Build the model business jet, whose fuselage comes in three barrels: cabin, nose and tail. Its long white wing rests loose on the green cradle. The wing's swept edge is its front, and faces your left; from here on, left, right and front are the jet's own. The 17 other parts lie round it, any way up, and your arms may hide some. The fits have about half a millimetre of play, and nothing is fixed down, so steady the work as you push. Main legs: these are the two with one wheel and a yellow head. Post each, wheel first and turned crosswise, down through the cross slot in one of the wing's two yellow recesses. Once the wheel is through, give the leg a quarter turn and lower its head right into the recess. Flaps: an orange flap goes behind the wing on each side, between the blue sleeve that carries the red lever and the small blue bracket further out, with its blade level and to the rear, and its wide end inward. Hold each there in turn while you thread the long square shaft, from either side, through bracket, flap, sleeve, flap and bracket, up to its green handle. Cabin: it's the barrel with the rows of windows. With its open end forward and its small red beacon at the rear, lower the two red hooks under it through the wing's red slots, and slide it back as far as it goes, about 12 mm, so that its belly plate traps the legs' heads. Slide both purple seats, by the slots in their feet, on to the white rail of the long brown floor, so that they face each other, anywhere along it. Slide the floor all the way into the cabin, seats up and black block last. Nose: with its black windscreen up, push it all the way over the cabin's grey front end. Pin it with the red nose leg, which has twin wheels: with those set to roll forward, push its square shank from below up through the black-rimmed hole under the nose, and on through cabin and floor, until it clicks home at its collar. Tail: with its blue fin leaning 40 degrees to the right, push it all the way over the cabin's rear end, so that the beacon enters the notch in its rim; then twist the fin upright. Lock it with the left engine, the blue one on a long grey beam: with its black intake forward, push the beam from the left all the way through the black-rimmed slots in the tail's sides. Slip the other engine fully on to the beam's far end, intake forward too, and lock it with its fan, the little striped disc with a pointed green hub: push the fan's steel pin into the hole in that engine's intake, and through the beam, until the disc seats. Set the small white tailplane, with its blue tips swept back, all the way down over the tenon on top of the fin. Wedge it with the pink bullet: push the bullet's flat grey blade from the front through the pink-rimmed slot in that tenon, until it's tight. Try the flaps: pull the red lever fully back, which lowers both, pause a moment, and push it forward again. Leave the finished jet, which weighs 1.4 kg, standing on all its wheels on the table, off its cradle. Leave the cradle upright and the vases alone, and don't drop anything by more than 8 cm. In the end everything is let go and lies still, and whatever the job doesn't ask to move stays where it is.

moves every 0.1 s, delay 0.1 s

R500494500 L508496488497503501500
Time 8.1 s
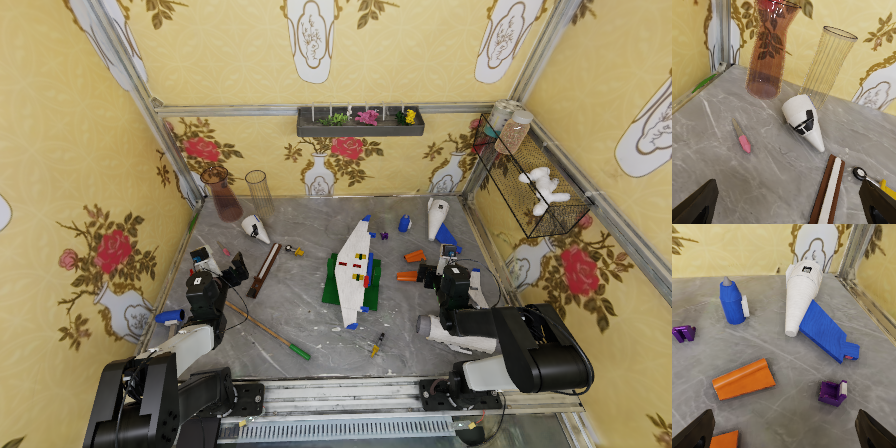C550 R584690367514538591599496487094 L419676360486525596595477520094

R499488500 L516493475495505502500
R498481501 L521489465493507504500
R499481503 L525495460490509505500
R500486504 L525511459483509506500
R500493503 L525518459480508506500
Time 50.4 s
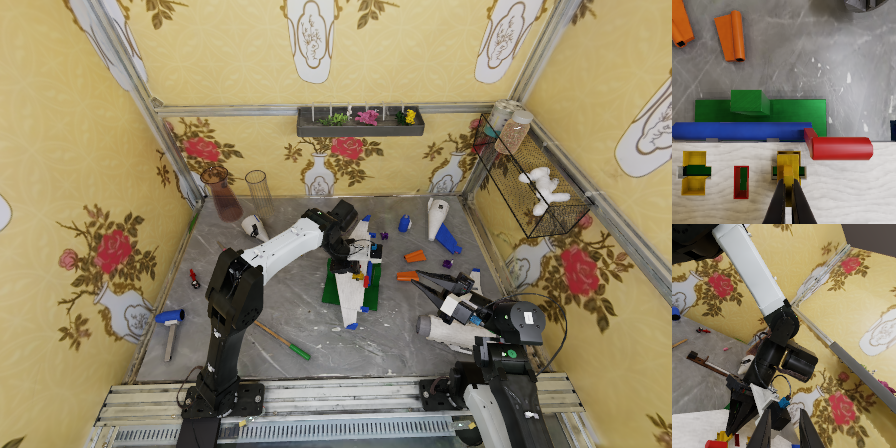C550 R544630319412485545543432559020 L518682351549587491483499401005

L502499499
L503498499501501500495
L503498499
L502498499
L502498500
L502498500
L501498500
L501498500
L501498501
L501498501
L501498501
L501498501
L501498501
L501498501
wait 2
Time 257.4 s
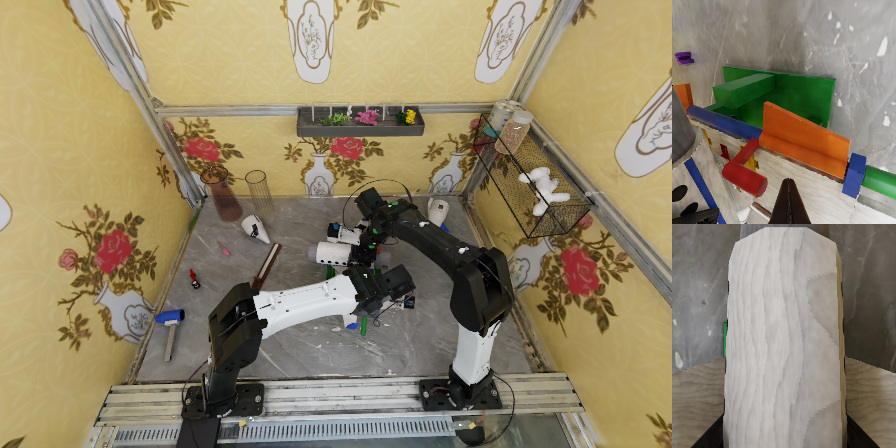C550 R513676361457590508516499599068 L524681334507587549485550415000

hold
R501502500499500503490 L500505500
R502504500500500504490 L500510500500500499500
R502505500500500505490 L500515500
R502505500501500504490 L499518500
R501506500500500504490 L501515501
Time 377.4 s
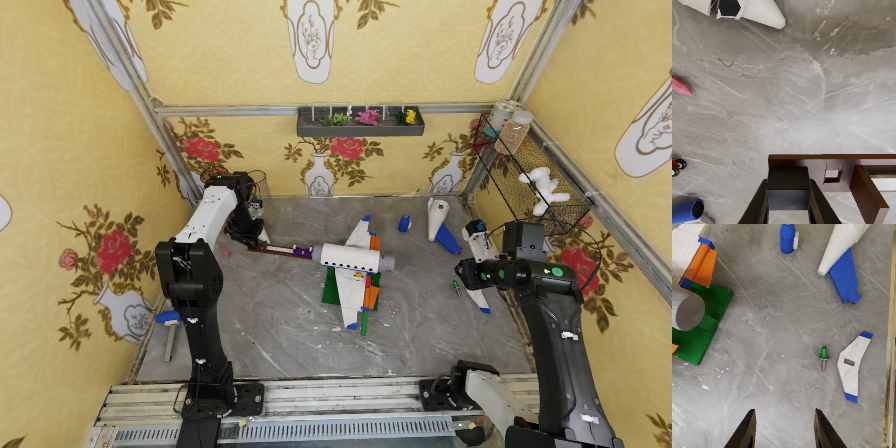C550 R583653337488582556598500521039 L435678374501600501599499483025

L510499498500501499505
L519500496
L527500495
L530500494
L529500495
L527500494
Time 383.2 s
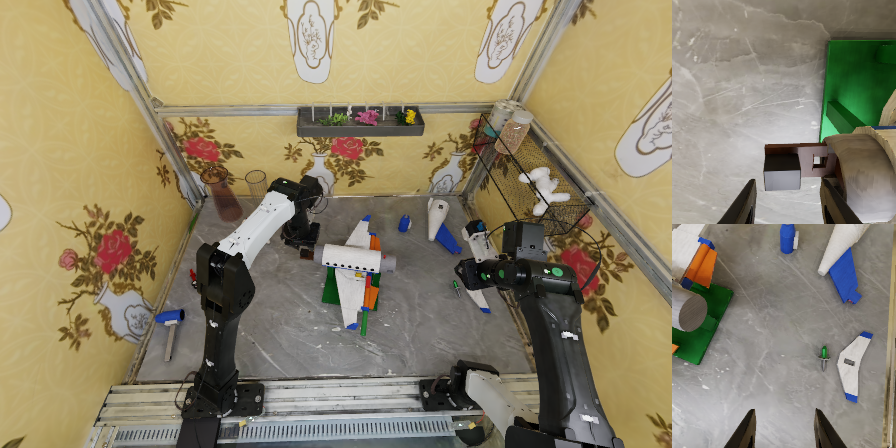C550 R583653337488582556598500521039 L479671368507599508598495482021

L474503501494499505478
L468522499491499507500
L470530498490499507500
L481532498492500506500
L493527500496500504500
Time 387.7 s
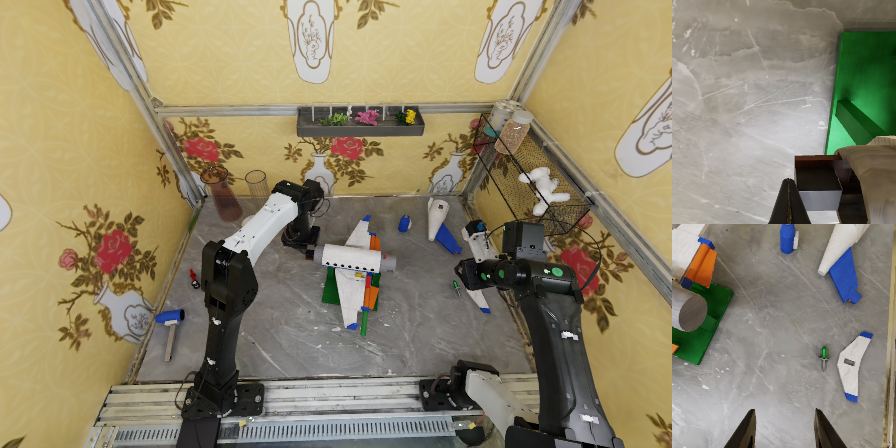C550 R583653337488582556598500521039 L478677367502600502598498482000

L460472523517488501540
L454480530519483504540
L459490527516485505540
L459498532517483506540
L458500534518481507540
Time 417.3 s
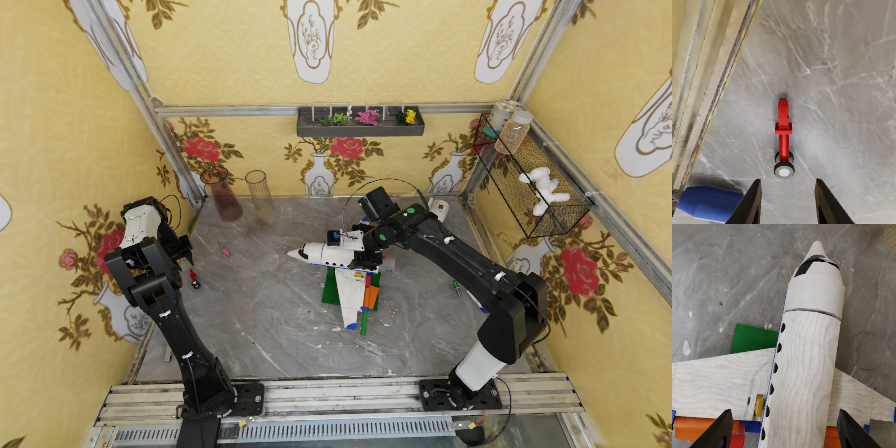C550 R512661352452585520498476597070 L379696364508599489584499554036

L502503494496500498500
L501501497
hold
hold
hold
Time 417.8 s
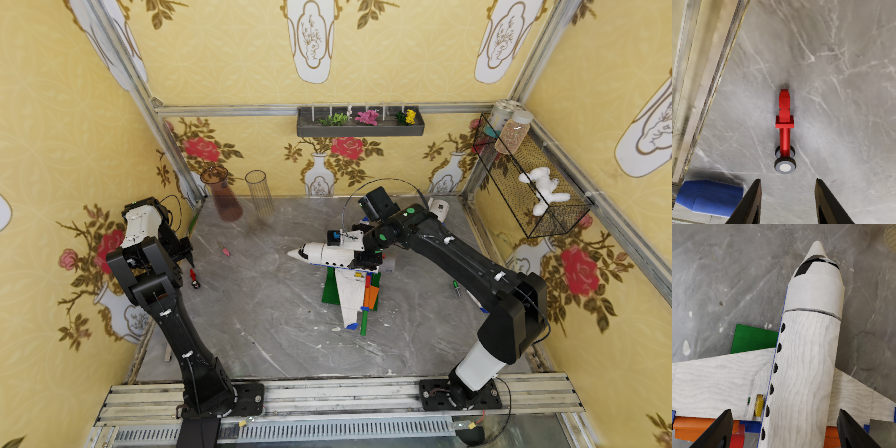C550 R512661352452585520498476597070 L380697363510598486584499555036

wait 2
L500511499
L500521498
L501525498
L500523500
L498519503502500502500
L498518502
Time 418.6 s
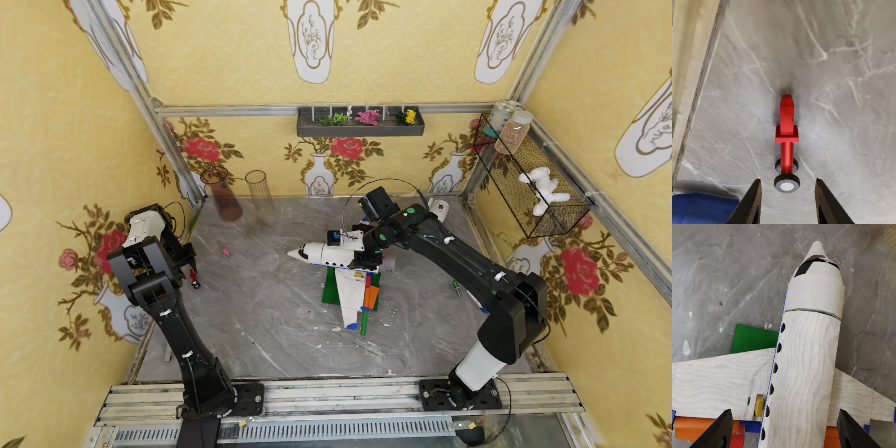C550 R512661352452585520498476597070 L380704361511598484584499555036

L499516501
L500515500
L500514500
L500514500
L500514500
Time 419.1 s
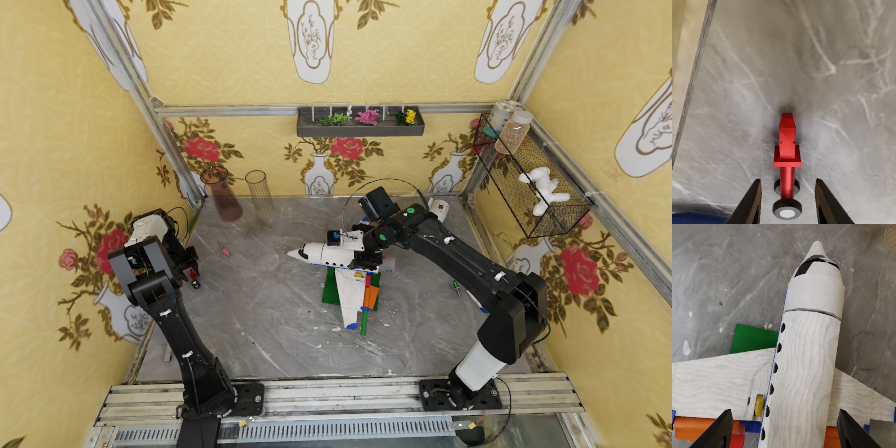C550 R512661352452585520498476597070 L380708361510598485584500555036

L500513500
L500511500
L500509499
L501507499
L501507498
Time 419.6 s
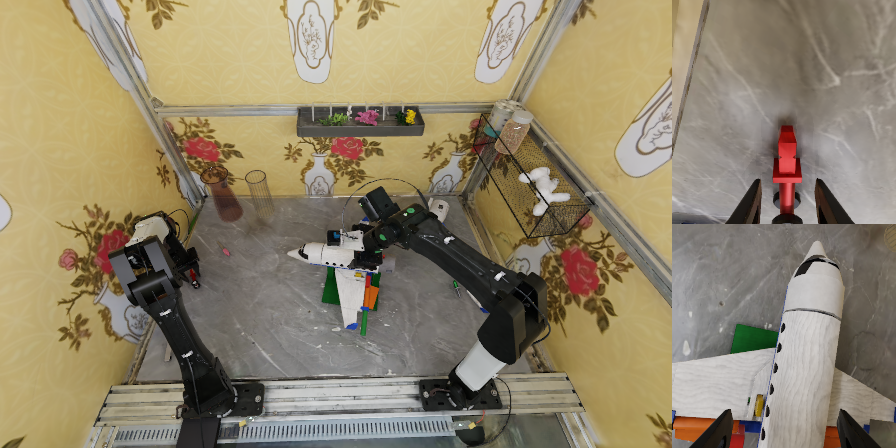C550 R512661352452585520498476597070 L380710362510598486584499555036

L501506498500500500464
L501506498500499500464
L501505499500499500485
L501504499500500500491
L501504499500500500491
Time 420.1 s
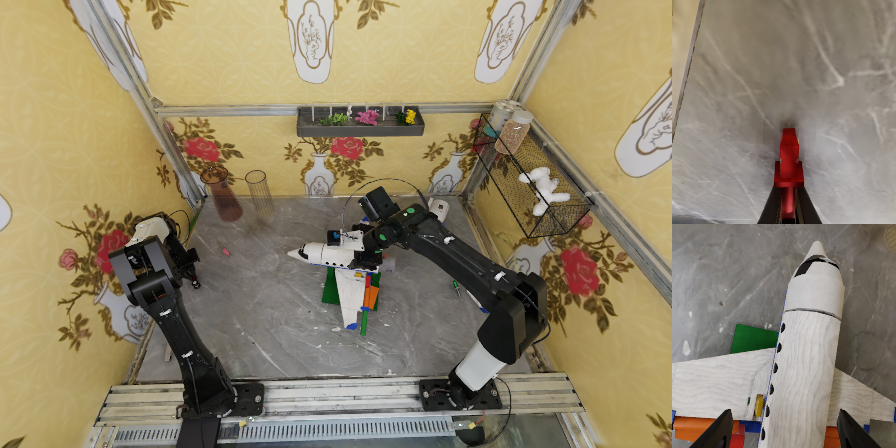C550 R512661352452585520498476597070 L380710361510598486583500555009

L501504499500500500491
L501504499
L501504499
L501504499
L501504499
L501504499
L501504499
L501504499
L501504499
L501504499
L501504499
L501504499
L501504499
L501504499
L501504499500500500514
L501504499500500500513
L501504499500500500511
hold
L499498502
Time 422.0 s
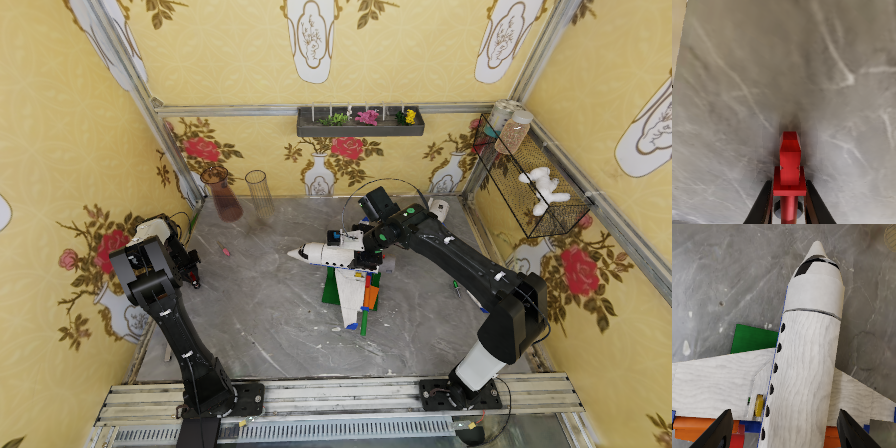C550 R512661352452585520498476597070 L381712360510598485583500555021

L499498502
L499498502
L499498502
L500501501
L501503500
L501504499
L501504499
L501504499
L501504499
L501504498
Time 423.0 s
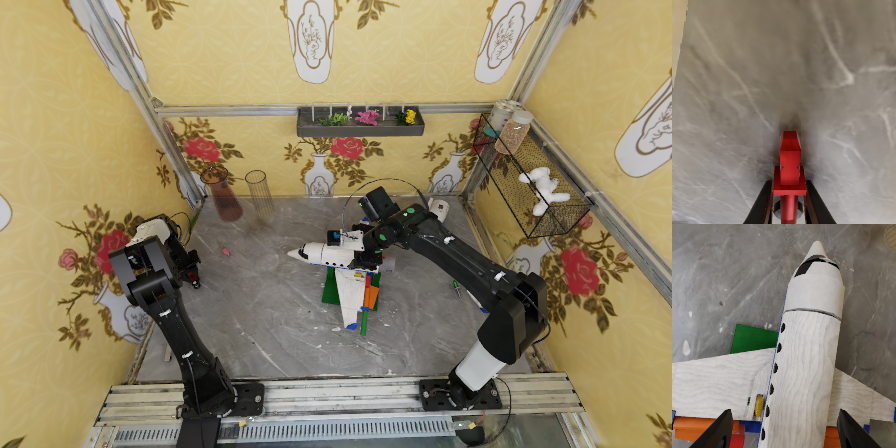C550 R512661352452585520498476597070 L381712360510598485583500555021

L502504498499500500478
L502504498499500500478
L504503499500500498491
L503504499500500498491
L504504499500500498491
L504503499
L504503499
L504503499
L504503499
L504503500
L504504499
L504504500
L504503500
L504503499
L504503500
L504503500
L504503500
L504503500
R496495505499505495460 L506491499
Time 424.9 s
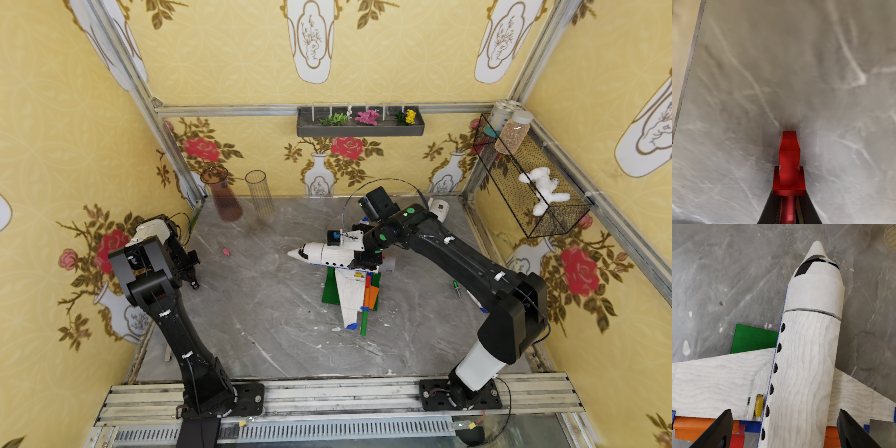C550 R512661352452585520498476597070 L380712360508598485583502555009

R492489510498509490460 L509478499
R489489514498512486460 L516467494503502499491
R492495513496514483469 L523457488506503500491
R502504506495513485478 L521456490507503500491
R506510504495513485500 L525456493514504502491
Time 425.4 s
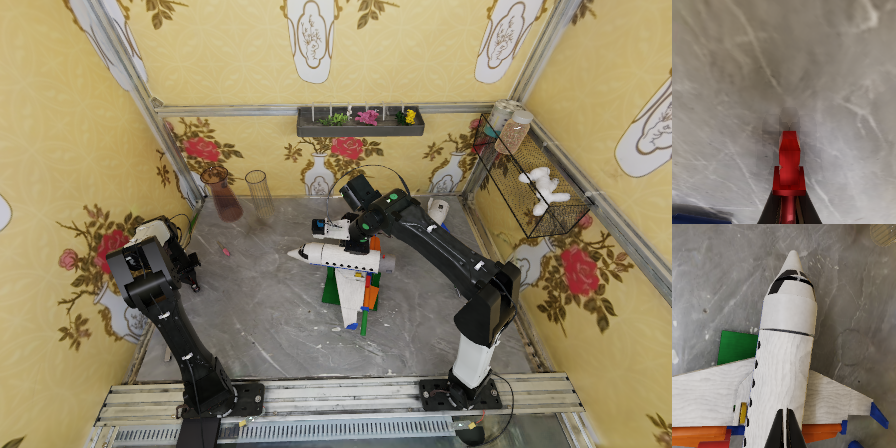C550 R505655359464590525504475597000 L384707355509598484584501555009

R507513502495512485500 L528463493517506503491
R502511505496512486500 L536469484518507502491
R502510504497509489500 L525472496517506503491
R503514503496510488500 L524472502520507504491
R503516504496511487500 L526474502521507504491
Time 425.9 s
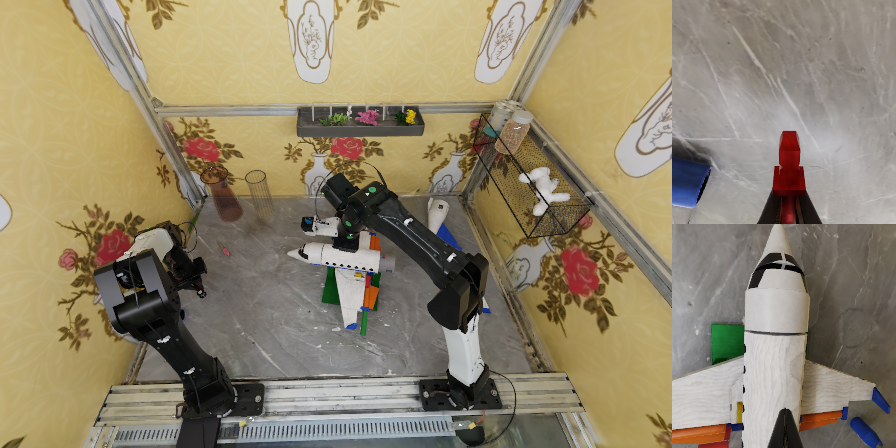C550 R504659361479595525511477597000 L395699348506600498586496551009

R499517507497511487500 L533474496521508503491
R502516502497508489500 L537470496523509503491
R507512498497506491500 L537470500525509504491
R510504496498504494500 L535474501524508504491
R507500498500503497500 L537476502524507503491
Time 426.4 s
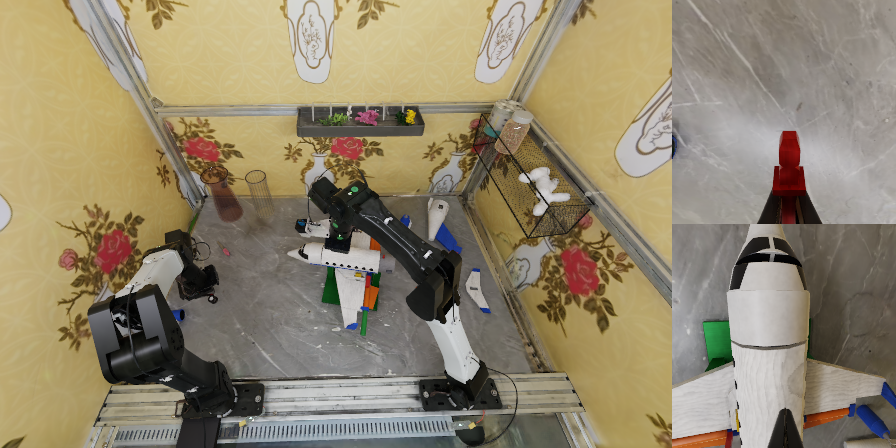C550 R503663363490597524516478596000 L410694340502598517591491540009

R505501499500502498500 L538478503524507503491
R504501499500502498500 L535479504523506502491
R504502498 L536479506524506502491
R503501498 L537479508525505502491
R502501498 L533481508523505502491
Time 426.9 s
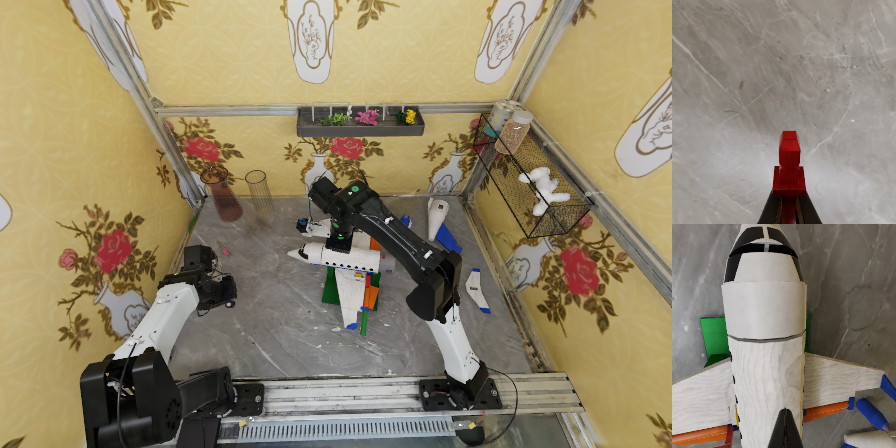C550 R504664363492597524518477596000 L426692336503592538595486527009

R501499498 L534481510524504503491
L534481512525503503491
L532482512523502503491
L527481514523500502491
L523480517522499501491
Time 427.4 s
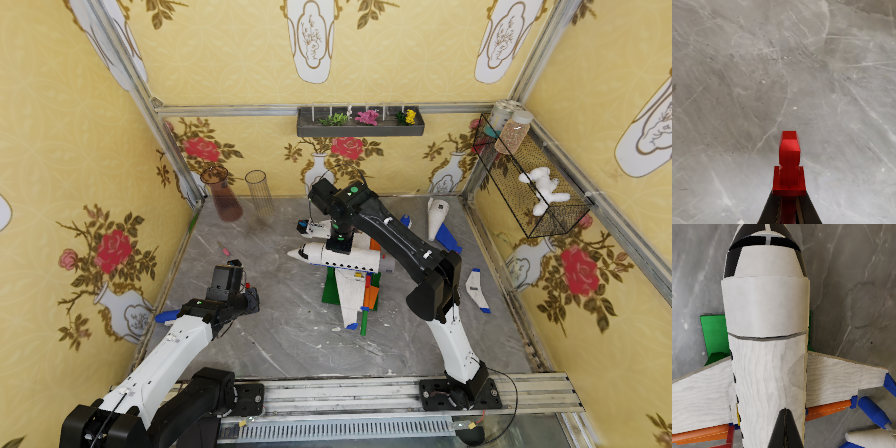C550 R504664363493597524518478596000 L441692335504584555598487513009

L524482517522499501491
L525481517522500500491
R500498500 L526481518523500499491
R500498500 L526480519523500499491
R500498500 L527481520523500498491
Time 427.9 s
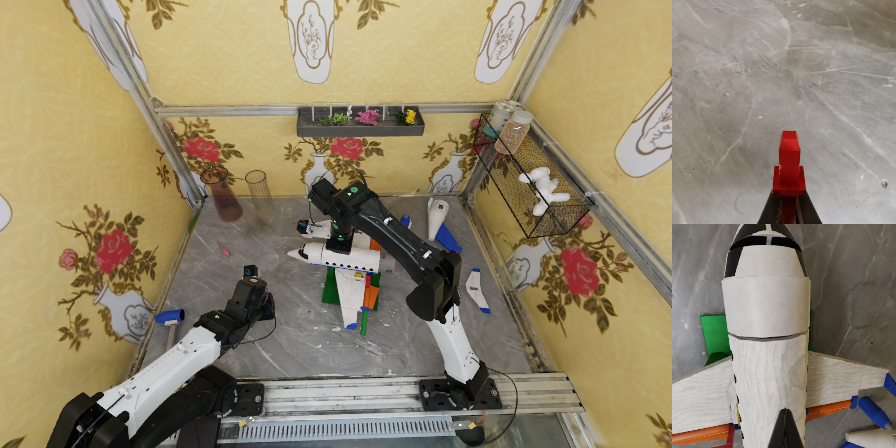C550 R504664363493597524518478596000 L451694335505574567599489504009

R500498500 L528481520523500498491
R500498500 L525480520521499497491
L522478520520499496491
L519477520518498495491
L518479518517499495491
